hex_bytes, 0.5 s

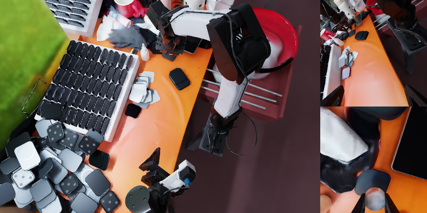R 46 731 463, 7 97 25, 97 0 -24, 28. L 27 642 29, 26 50 83, 73 46 -51, 94. Camera 770, 0 96 29, 100 0 0

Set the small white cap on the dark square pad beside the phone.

7B68008EA800800800D08800800800800800800000
